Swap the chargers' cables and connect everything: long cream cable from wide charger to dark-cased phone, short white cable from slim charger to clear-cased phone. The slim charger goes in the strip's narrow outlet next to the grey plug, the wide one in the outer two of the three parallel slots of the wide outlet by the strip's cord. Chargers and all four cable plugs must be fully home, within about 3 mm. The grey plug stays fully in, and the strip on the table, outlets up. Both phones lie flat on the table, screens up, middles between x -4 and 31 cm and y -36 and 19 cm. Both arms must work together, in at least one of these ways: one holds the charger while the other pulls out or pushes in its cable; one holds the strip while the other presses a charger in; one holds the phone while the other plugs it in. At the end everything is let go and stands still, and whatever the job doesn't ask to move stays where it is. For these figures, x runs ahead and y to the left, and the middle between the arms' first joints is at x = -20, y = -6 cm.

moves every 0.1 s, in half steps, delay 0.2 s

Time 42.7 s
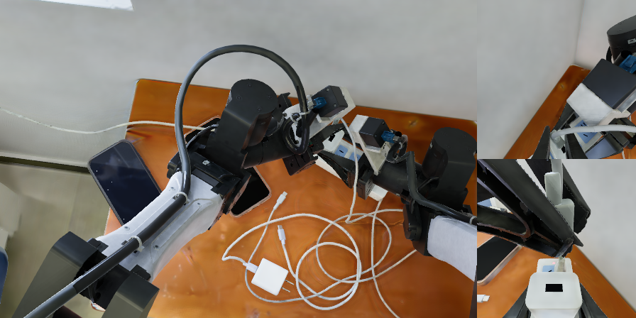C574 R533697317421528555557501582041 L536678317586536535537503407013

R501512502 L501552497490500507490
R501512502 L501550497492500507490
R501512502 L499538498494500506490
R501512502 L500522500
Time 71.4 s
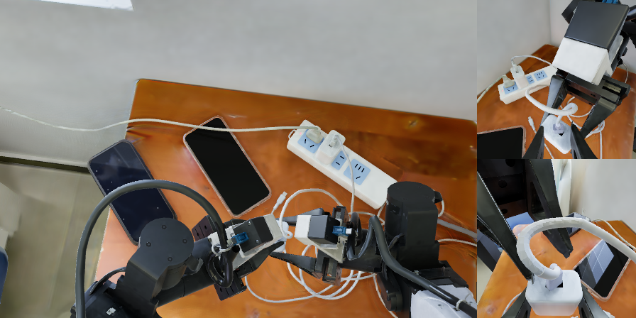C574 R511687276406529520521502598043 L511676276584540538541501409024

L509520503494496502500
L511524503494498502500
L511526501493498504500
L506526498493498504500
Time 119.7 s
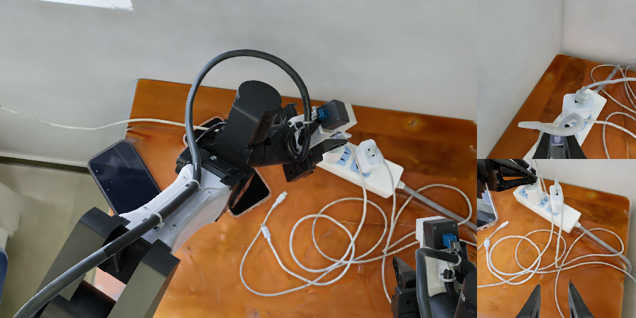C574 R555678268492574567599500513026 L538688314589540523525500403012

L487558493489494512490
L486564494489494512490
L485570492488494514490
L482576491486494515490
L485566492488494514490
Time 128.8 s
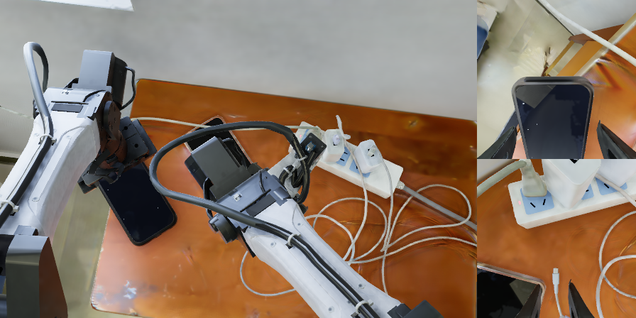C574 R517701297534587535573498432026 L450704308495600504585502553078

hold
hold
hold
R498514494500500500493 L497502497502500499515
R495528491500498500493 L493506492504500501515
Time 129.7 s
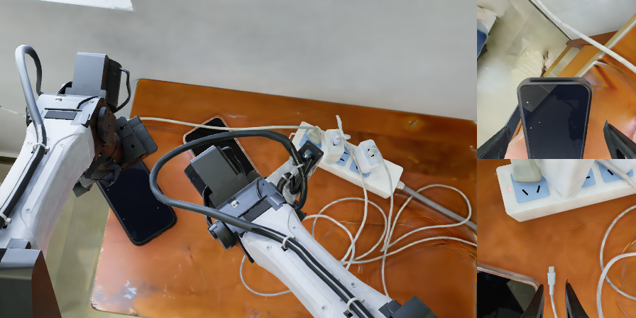C574 R517705295535587534574497433019 L449702308495600508584500554091

R497520503 L500524494
R497520503 L501526491
R497512503 L501524491
R497504505 L501528489
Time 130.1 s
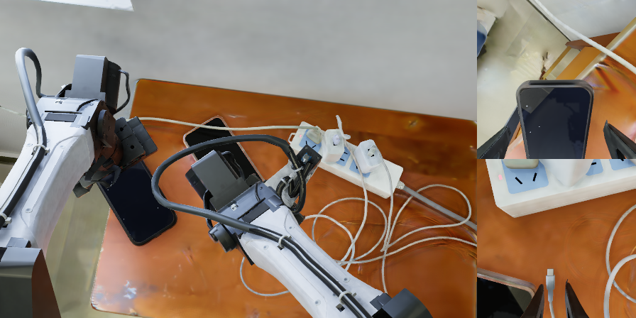C574 R517709295535587534574497433019 L449704308495599509584499554091

R497500505 L501532489494502502500
R495498506 L501530489494502500500
R497500505 L500532487492502500500
R497500505 L501536489492502500500
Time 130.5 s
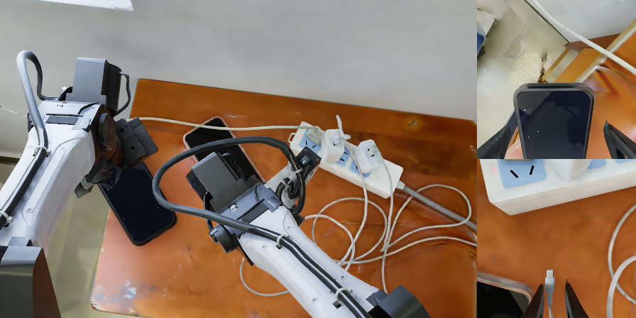C574 R517710294535587534574496433019 L449705308495599510584499554091

R497500503 L501536489492502500500
R499498503 L500534487490502501500
L500532485490502501500
L500532485490502501500
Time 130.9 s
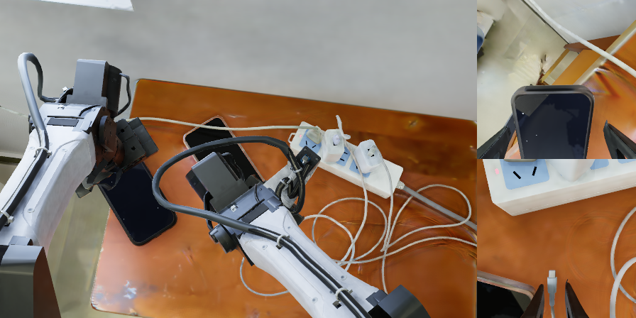C574 R517710295534587534574497433019 L449706309495599512584498554091

L500532485490502501500
L500530485490502501500
L500526487492502500500
L500516494
L501506497
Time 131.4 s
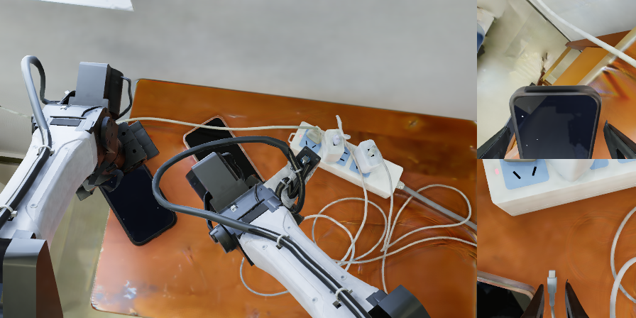C574 R517710295534587534574497433019 L449708308495599509584500554091

hold
hold
hold
R499498503501500502481 L502502499500500500460
R499500503500500500481 L502504499500500500460
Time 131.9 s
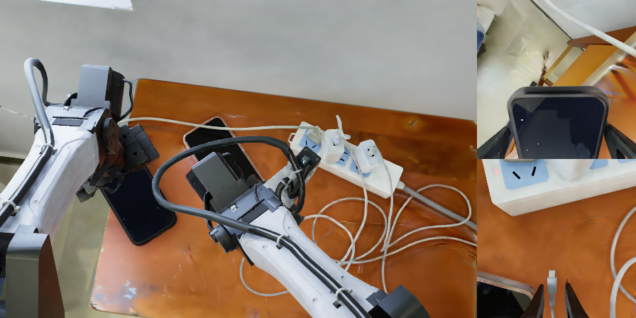C574 R517710295534587534574497433019 L449709307495600507584500554091

R500500500500500500493 L502504499498500501460
R500500500500500500493 L500504500498500501460
R500478500500500500493 L500504500498500501460
R500458500
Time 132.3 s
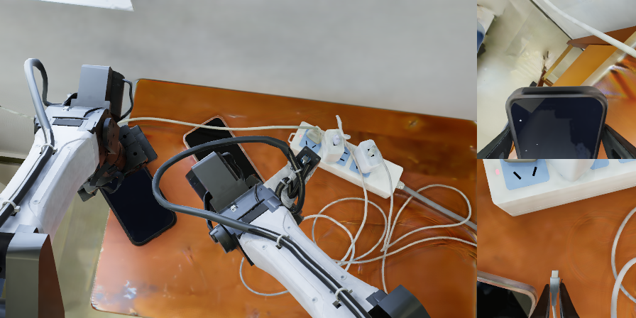C574 R517710295534587535574498433008 L449710307495600508584500554085

R482446495503486501493
R462438493506474505493
R447442485506460506493 L504504499
R444454473504450505493 L508504500
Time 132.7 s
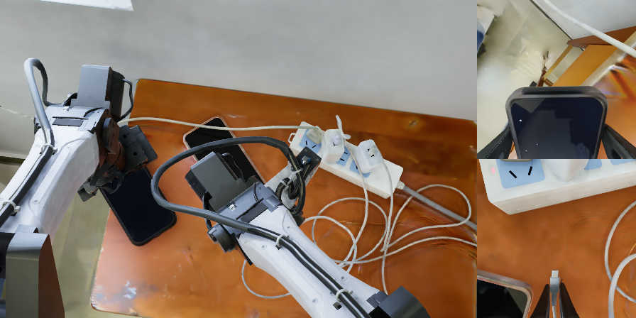C574 R516709294535587534575495434008 L449710307495600508584500554085

R448474466501446502493 L510504499
R448484462497444499493 L512504498
R448484462497442497493 L516504497
R446480462497442499493 L518504497
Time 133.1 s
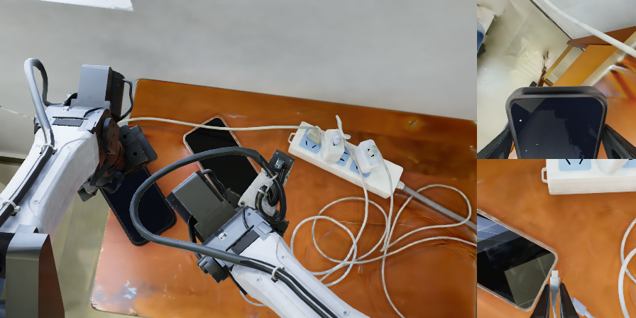C574 R507705291524587543588499453008 L449710307495600508584500554085

R446478462498442501493 L518504497
R446478462498442501493 L518504497
R446480460498442501493 L518504497
R446482460498442501493 L518504497
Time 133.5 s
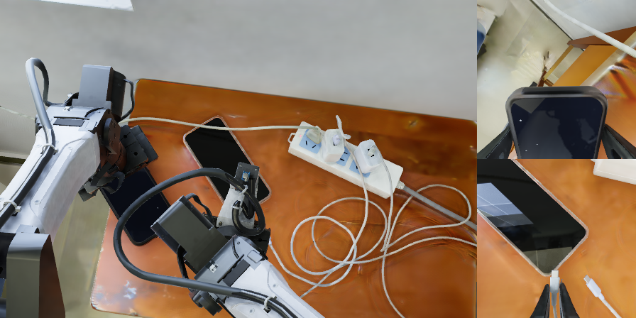C574 R498705285512588547598498479008 L449709307494600508584501554085

R445482458498440501493 L516504497
R445482458498440501493 L518504497
R443480459498440501493 L518504497
R443480459498440501493 L518504497
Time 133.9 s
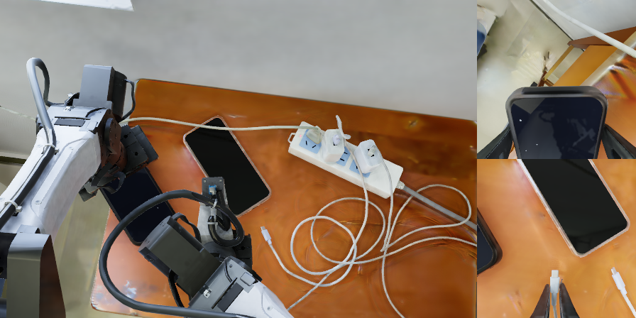C574 R489705280499588547600498506008 L449709307494600508584501554085

R443480459501440502493 L518504497
R443480459501442502493 L518504497
R461480468501456502493 L516504497
R468490477499464504493 L516504497
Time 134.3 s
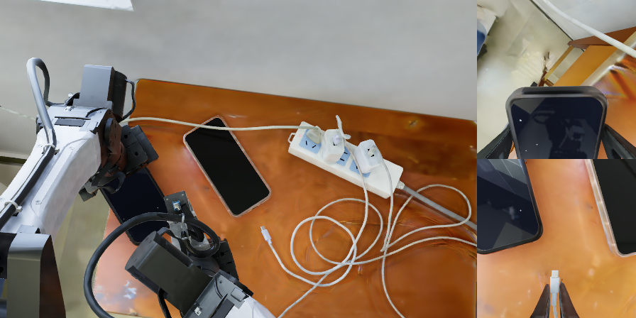C574 R481705275487589544594497533008 L449709307494599508584501554085

R472498484499470504493 L518504497
R476502484499476503493 L518504497
R485512486498482501493 L516504497
R491518490498488501493 L518504497
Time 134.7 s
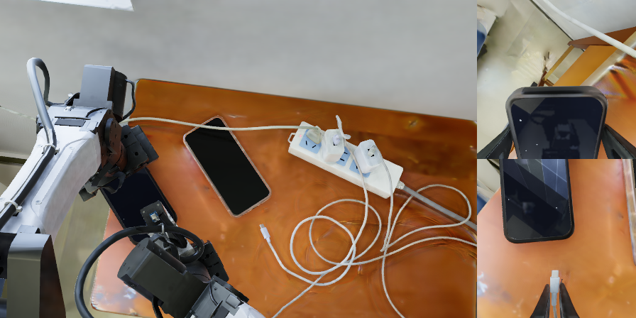C574 R475705272479588542588498548008 L449709307494599508584501554085

R497526490497490499493 L518504497
R501526489495492497493 L516504497
R502520493495494497493 L516504497
R499512498496494499493 L518504497
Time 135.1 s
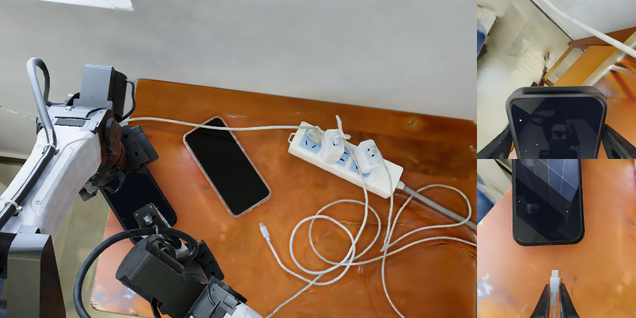C574 R473706272476588542586499551008 L449709307494599508584501554085

R499506503498494501493 L518504497
R496504508 L518504497
R495502506 L518504497
R497500505 L518504497
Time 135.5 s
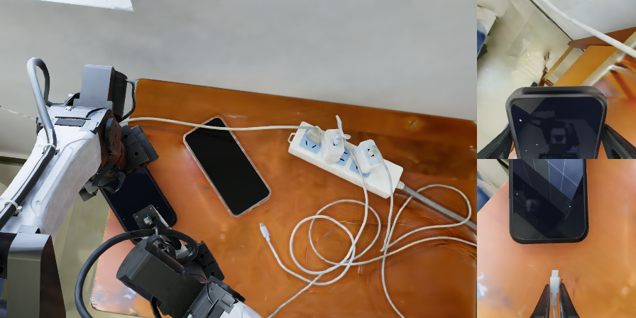C574 R473708272477588541585498552008 L449709307494599508584501554085

R495496506 L518504497
R495496506 L518504497
R495496506 L516504497
R495496506 L518504497
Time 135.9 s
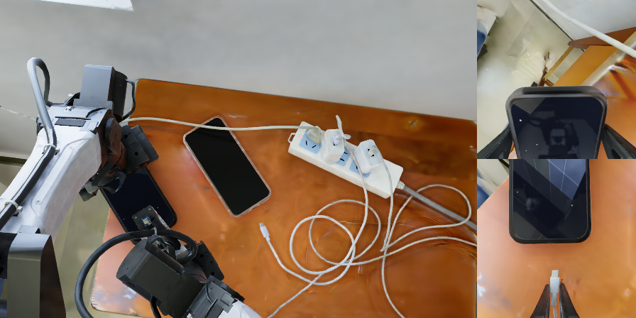C574 R473709272477589540585498553008 L449709307493599508584501554085

R495496506 L518504497
R497496505 L518504497
R495496504 L518504497
R497494503 L518504497
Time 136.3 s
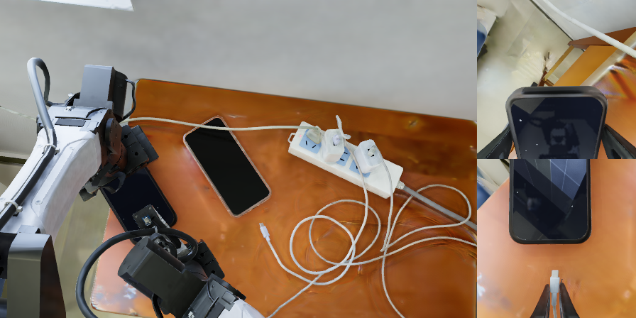C574 R473709272476589540584499554008 L449709307493599508584501554085

R497494503 L518504497
R499496503 L518504497
R499496503 L516504497
L518504497
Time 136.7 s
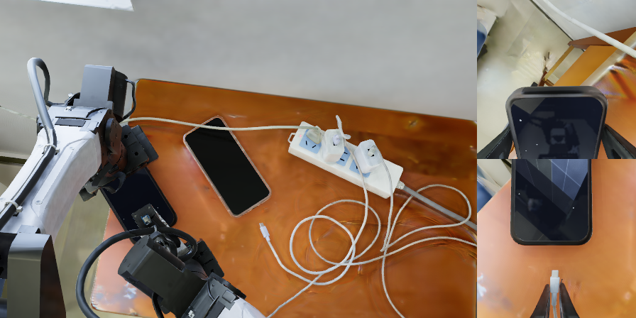C574 R473708273475588540584499554008 L449709307493599508584501554084

L518504497
L518504497
L516504497
R497500503 L514504498
R495502506 L512504498
R494504506 L508504498
R495508506 L506504498
R495508506 L506504498
R495508506 L506504498
R495508506 L506504498
